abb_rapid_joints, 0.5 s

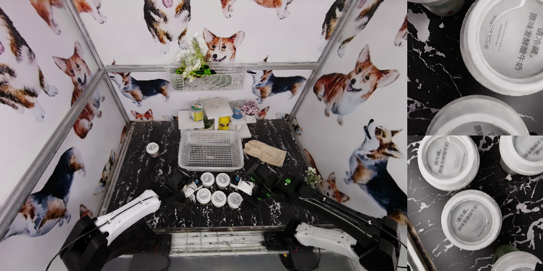R joints 45 60 47 -54 -7 -14, 151 -120 141, 19 37 -91, 88 -47 0, 90. L joints -39 65 34 -37 7 17, 171 133 74, 21 -33 -92, -85 -53 0, 71. Camera -114 58 882, 64 -1 -77, -2 -100 -1
T_ROB_R: MoveAbsJ [44.7,60.0,47.0,-53.7,-6.6,-14.5], vmax, fine, tool0;
T_ROB_R: g_MoveTo 90.0;
T_ROB_L: MoveAbsJ [-39.0,65.2,34.3,-36.7,7.5,17.1], vmax, fine, tool0;
T_ROB_L: g_MoveTo 71.3;

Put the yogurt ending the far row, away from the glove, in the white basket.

T_ROB_R: MoveAbsJ [44.8,60.1,47.2,-54.1,-6.5,-14.5], vmax, fine, tool0;
T_ROB_L: MoveAbsJ [-29.0,81.2,74.2,-68.6,10.2,28.5], vmax, fine, tool0;
T_ROB_L: g_MoveTo 67.1;
